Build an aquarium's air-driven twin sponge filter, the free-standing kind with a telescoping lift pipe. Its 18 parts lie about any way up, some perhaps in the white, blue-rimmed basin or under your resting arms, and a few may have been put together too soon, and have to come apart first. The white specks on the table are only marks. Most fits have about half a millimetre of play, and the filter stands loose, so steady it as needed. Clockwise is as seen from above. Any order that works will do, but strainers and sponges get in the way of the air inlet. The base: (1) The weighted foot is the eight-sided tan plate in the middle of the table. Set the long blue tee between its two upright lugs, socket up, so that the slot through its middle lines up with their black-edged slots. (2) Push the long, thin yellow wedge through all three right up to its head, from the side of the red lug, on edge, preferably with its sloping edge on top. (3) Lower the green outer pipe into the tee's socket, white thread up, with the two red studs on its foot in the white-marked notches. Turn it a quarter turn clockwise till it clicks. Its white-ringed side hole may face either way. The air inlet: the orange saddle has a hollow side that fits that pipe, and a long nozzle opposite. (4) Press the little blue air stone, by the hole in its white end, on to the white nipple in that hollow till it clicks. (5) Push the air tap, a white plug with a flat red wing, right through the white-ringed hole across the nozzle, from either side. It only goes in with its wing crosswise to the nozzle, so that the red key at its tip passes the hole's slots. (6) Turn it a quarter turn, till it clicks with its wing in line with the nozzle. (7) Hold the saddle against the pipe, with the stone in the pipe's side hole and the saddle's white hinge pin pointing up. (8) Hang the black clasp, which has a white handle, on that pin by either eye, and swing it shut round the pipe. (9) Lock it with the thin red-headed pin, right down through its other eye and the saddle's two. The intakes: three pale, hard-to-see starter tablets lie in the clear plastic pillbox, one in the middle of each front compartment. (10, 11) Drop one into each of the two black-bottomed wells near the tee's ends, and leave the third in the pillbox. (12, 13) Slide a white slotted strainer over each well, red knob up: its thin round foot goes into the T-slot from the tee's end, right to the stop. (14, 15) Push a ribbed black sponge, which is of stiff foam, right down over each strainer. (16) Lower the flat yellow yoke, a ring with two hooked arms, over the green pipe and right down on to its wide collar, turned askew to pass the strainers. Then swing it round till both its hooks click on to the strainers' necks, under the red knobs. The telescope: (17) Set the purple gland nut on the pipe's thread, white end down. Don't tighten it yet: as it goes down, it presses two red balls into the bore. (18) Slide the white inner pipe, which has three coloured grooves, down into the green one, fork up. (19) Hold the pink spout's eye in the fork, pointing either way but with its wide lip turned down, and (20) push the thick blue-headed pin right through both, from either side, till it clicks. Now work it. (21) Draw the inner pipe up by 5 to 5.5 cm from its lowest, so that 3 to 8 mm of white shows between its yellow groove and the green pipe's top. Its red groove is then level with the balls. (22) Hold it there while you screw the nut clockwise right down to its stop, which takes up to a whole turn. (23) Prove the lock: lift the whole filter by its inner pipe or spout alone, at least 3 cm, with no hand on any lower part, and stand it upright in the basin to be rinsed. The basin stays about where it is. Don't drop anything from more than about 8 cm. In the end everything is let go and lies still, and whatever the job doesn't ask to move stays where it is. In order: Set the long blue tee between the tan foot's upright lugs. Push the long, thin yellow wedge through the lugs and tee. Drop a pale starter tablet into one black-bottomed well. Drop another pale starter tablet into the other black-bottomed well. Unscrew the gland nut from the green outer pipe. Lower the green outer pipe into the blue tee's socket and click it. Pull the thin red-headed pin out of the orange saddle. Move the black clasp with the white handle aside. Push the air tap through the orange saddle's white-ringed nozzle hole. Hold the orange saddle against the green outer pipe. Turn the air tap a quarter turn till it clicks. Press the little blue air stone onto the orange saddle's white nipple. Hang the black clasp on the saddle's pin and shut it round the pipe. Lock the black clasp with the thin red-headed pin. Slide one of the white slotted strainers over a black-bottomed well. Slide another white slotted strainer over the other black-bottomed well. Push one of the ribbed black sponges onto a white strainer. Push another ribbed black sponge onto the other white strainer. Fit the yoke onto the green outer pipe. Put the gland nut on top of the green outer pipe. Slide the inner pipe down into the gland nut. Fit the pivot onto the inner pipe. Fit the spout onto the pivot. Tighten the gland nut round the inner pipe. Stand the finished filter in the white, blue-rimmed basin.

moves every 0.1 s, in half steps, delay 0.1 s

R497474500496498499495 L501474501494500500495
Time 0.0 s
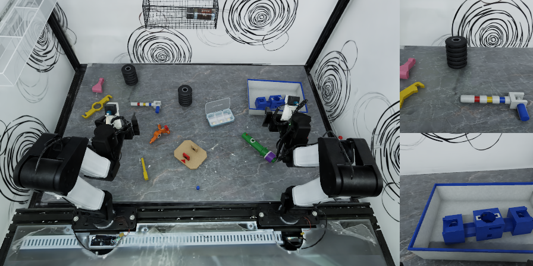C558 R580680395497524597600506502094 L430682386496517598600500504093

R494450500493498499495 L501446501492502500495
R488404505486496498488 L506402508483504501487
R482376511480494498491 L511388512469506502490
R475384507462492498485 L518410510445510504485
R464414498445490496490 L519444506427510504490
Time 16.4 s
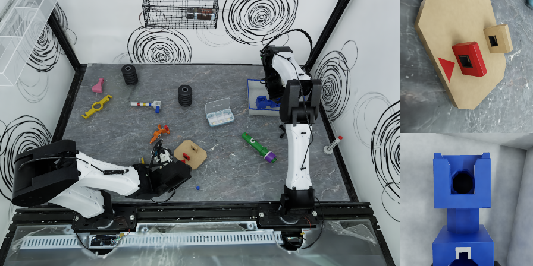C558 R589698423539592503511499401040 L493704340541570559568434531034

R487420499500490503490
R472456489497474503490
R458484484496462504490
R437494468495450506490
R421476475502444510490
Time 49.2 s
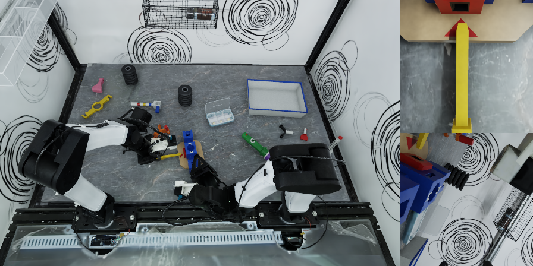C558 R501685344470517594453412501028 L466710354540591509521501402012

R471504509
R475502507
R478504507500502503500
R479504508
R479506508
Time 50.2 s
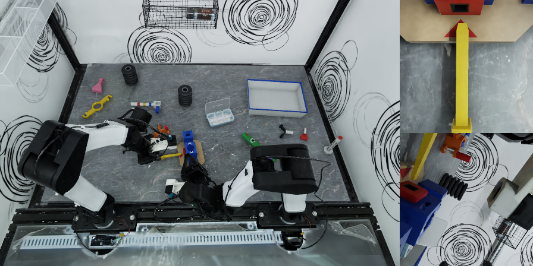C558 R494688346470516594453412501028 L466710354540591509521501402012

R497500503
R497500503
R497500503
hold
hold
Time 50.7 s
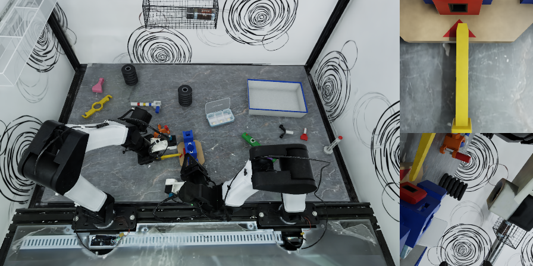C558 R493688346471516594454411501028 L466710354540591509521501402012

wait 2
L501500501
L503500503
L506500505
L509498508497500500490
L510498509
L512498514
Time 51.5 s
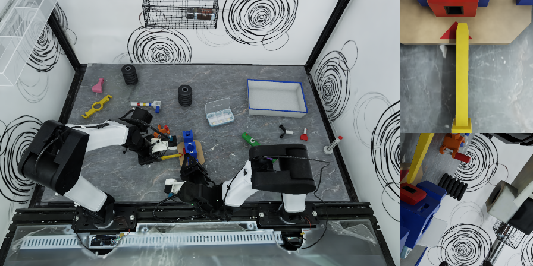C558 R493688346471516594454411501028 L467710353540591508520500402012

L515500513
L513502512
L513502512
L514500515
L515500516
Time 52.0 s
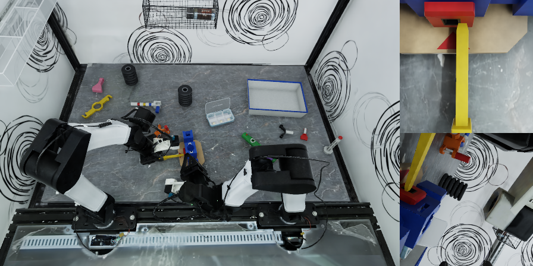C558 R493688346471516594454411501028 L469709353540591507520499402012

L517500518
L518500519
L518500522
L514500520
L510500522
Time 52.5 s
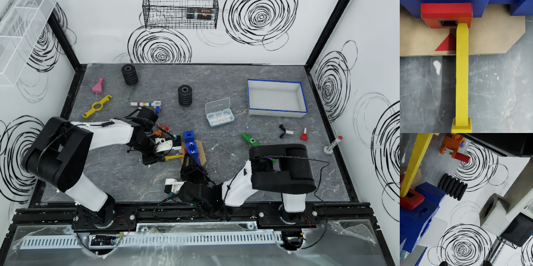C558 R493688346471516594454411501028 L471710353540591506520497402012

L510498522
L508498524
L508498524
L508498521
L505498515
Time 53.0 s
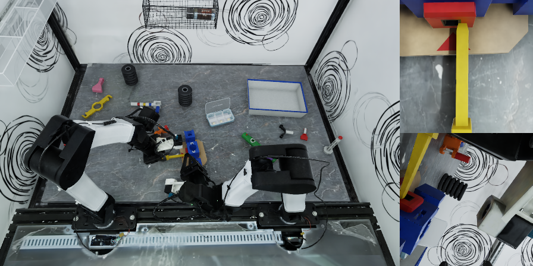C558 R493688346471516594454411501028 L471710354540592506520497402012

L503498511
L502498510
L502498507
L500498506
hold
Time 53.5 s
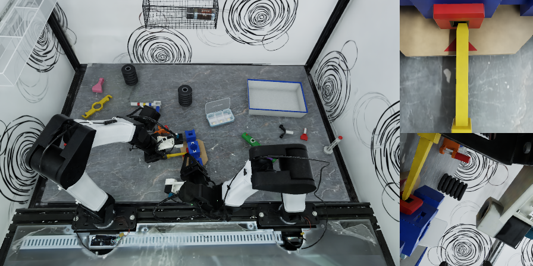C558 R493688346471516594454411501028 L472709356540591509521500402012

L497502495
L497504495
L497504495
L497504495
L497502495
L497502495
L497502495
L497504495
L498504493
L498506490496498502490
L498506490494496500490
L501506490494496500490
L502506491
L504506493
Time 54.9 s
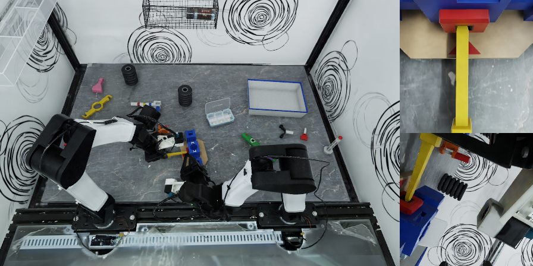C558 R493688346471516594454411501028 L472709356540591508522499402012

L505504494
L504502496
L505502497
L504500498
hold
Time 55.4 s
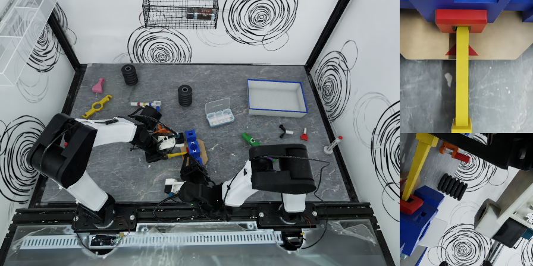C558 R493688346471516594454411501028 L473710355540591507523498403012

hold
hold
R501502496495500503500
R503504494489500509500
R505502491483500522504
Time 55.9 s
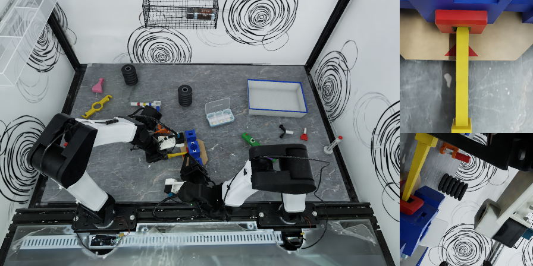C558 R494689346471517594455411503028 L473710355540591507523498403012

R507496490478502534500
R505490488474502544505
R505490488471504547500
R504494487470506548500
R502496486469506550500
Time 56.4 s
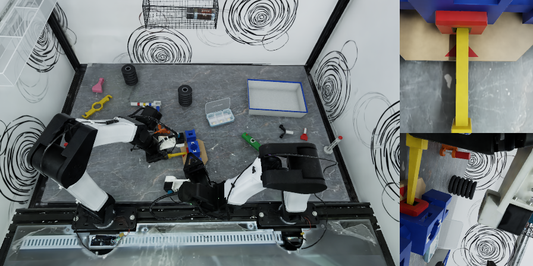C558 R496687346471522593477404516034 L473710355540591507523498403012

R502498486469508550500
R503498484469508550500
R503498484469508550505
R502498483469510550505
R502498483467510549505
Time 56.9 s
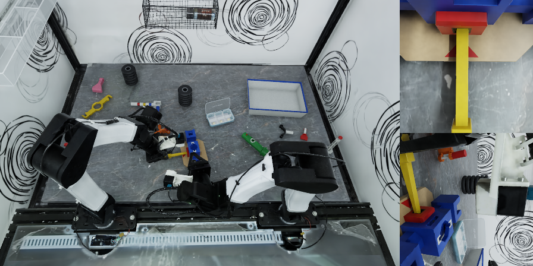C558 R497687345472528592508405532039 L473710355540591507523498403012

R500496482467512549500
R503498481467514549500
R505498480467516549500
R506500481469516547500
R507500480469518547500
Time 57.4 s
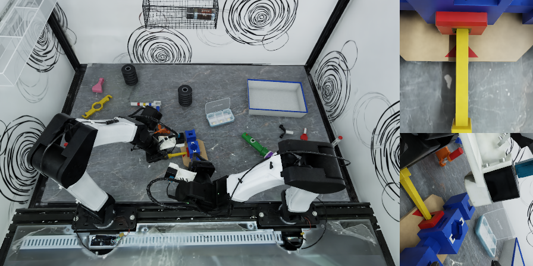C558 R498688344472535590538419544041 L473710355540591507523498403012

R509500481469520547505
R506498481469520547505
R509498481469522547500
R509498481470522546500
R509500481470524546500
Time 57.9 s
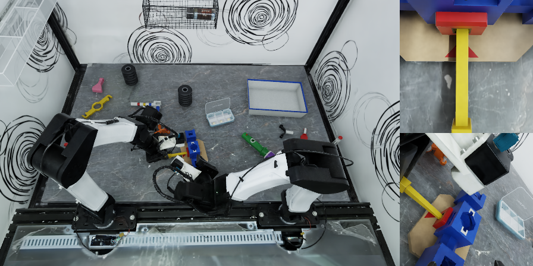C558 R500688342475541587565440547045 L473710356540591507523498403012

R510500480471526544500
R512500481471528544505
R513502479473528543505
R515504481472530540505
R516506479472530540500
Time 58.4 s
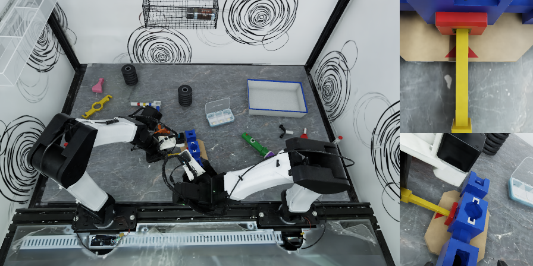C558 R501689341478547585586468540051 L473710356540591508523498403012

R513506479474530541500
R512510481477530541500
R519524476481526534500
R520534475483520525500
R523542472487514515500
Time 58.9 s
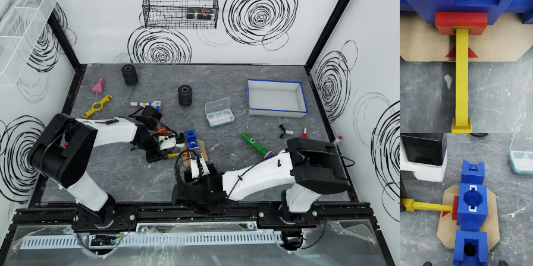C558 R501690338479551583597497526052 L473710356540591507523498403012

R524536479490508505500
R528538487494504497500
R527536494495502493500
R524538497498500490500
R520536496498500490500
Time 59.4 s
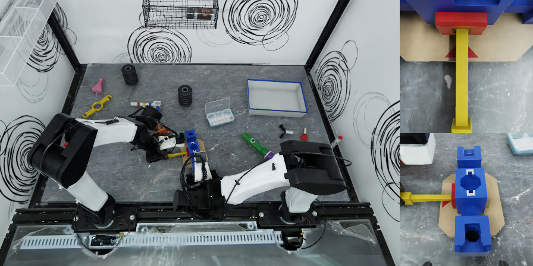C558 R503695336480552583598503521052 L473710356540591507523498403012

R518534498498500490500
R520532499497500492500
R521530500498498490500
R520524499498498490500
R518520498498498490500
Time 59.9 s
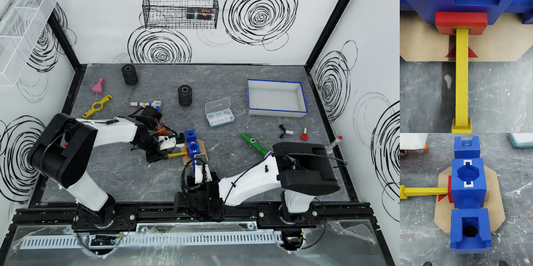C558 R503698336481553583598503521052 L473710356540591507523498403012

R517516496498498490500
R517516496498498490500
R520516496498498490500
R520516496498498490500
R517514496498498490500
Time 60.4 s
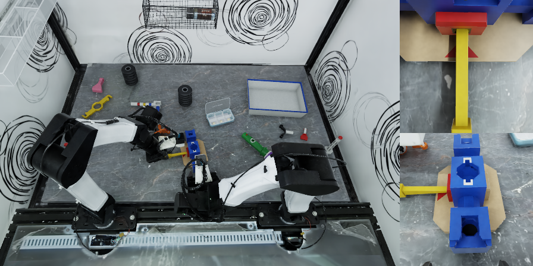C558 R504699336481553583598503521052 L473710356540591507523498403012

R511508499498498493500
R508504500
R506502500
hold
hold
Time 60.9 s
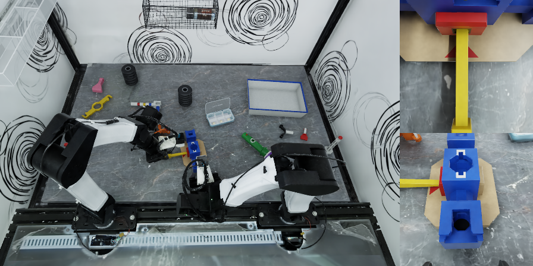C558 R506700336482554582598500521052 L473710355540591507523498403012

hold
hold
R494508516
R490518529
R488522532
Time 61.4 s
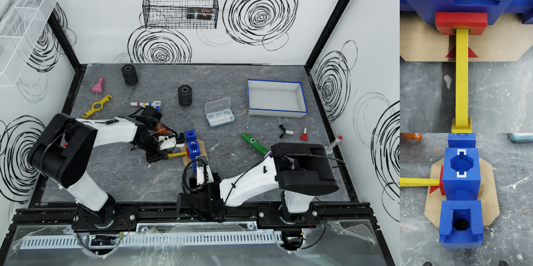C558 R506701338482555582598499521052 L473710355540591507523498403012

R485524529
R480520522
R481516521500496506500
R484514518
R485510511
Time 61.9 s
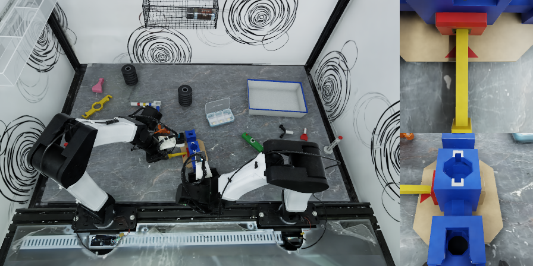C558 R505705343483555582598498521052 L473710355540591507523498403012

R485508511
R486508512
R488512516
R489510512
R490508508
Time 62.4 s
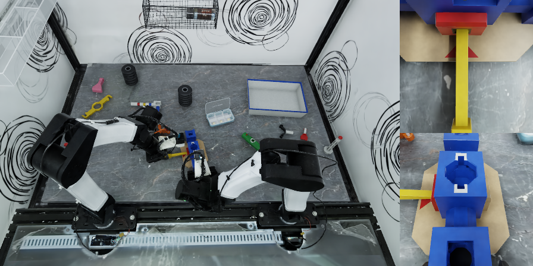C558 R504706345482555582598498522052 L473710355540591507523498403012

R492504503
R493502502
R495504503
R496504502
R496504502
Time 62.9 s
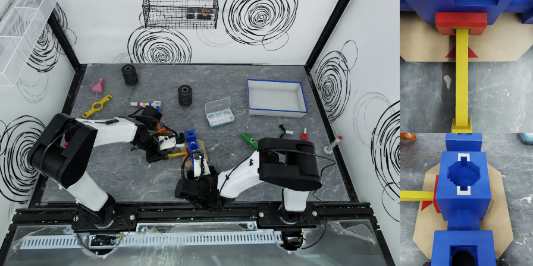C558 R503707345482555582597499523052 L473710355540591507523498403012

hold
hold
hold
hold
R501500501500500500474
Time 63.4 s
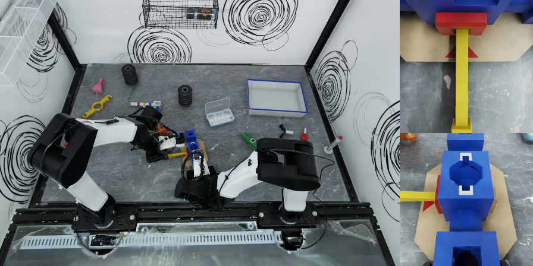C558 R503707345481554582597500523052 L473710355540591507523498403012

R501500501500500500474
R501500501500500500486
R500498500500500500489
R500500500500500500489
R500500500500500500489
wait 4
R500500497 L500500500501500501490
R500500494
R500500494 L503500500
R500500494 L504500501504500501490
L507500501
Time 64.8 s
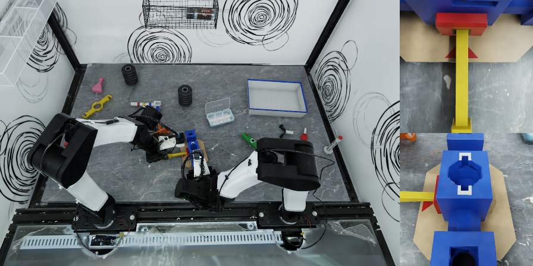C558 R503707346481554582597500523038 L473710355540591507523498403012

L510500501
L511500502
L513500504
L516498503
L520498505
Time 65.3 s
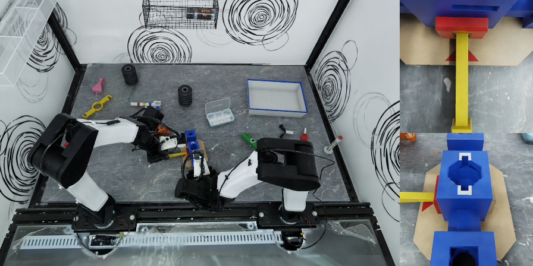C558 R503707345481554582597500522038 L474710355539592508524499403012

L522498506
L522498506
L519498506
R496498499 L517498505
R496498499 L514500502
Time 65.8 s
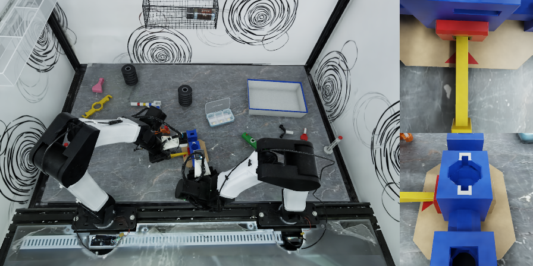C558 R503707345482554582598500521038 L475710356538592509524499403012

R496498499 L513498504
R496500499 L513498504
R496498499 L513498504
R496498499 L513500504
R494500500 L511500502
R494500500 L510500501
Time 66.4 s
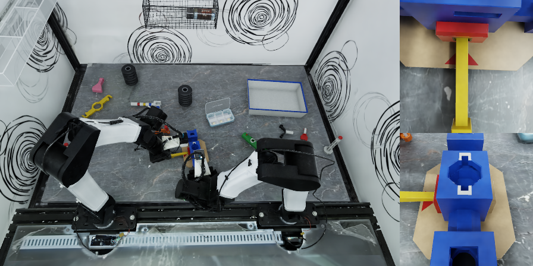C558 R504707345483554582598500521038 L476710356538592509524499403012

R493500499 L509500502
R493500499 L509500502
R493500499 L509498502
R493500499 L509498502
R493500499 L509498502
R493500499 L509498502
R493500499 L509498502
R493500499 L509498502
R493498499 L509498502
R493500499 L506498503
R493500499 L503498505
R493500499 L505498507500504497490
R493500499 L506498508501506496490
R493500499 L513498506501506496490
R493500499 L519498506501506496490
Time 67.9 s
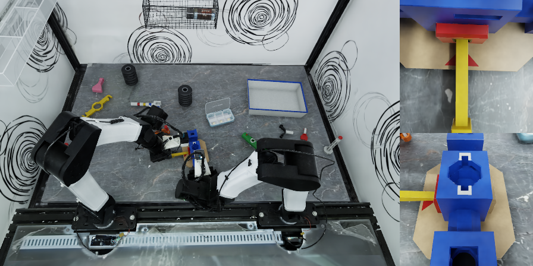C558 R504707345483554582598499521038 L476710356538592508523499403012

R493500499 L524498506501504496490
R494500497 L530498508501504496490
R491498498 L532500507503504494490
R487498496 L529500504
R487498496497498506490 L514496499
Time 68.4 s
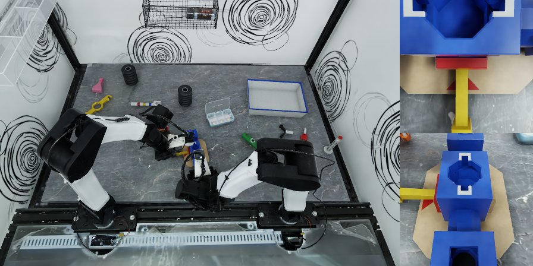C558 R504707346483554583598498521038 L481710358539592509520501402012

R486498495497498506490 L513492501497500495490
R486496495497498506490 L510492501
R486496495497498506490 L504492498
R486496495497498506490 L504492498
R491498498499500504490 L499494499
